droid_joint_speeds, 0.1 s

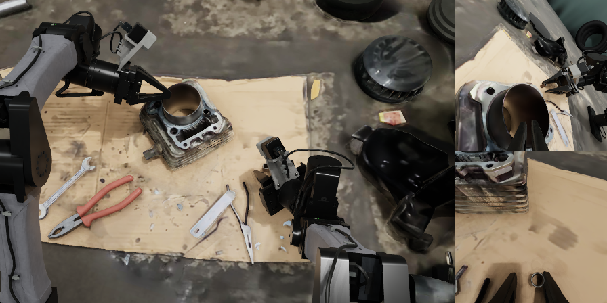R joints 11 110 45 23 -31 -25, 405 -55 29, 53 63 -57, 77 -64 -1, 30. L joints 13 136 111 -70 71 49, 468 173 125, 18 -93 -33, -64 -36 68, 7. Camera 66 -79 868, 39 12 -91, 29 -96 0

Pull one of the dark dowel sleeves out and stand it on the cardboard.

[-0.03, -0.35, 0.15, -0.57, -0.06, -0.08, 0.67, 0.00, 0.00, 0.00, 0.00, 0.00, 0.00, 0.90]
